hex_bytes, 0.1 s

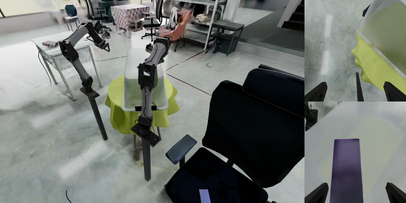R -9 505 1002, -45 73 51, 75 -1 66, 92. L -417 512 1314, 33 87 35, 74 -1 -67, 92. Camera 820, 0 65 76, 100 0 0

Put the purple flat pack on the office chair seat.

8078008007F480E800000800800800800800800000
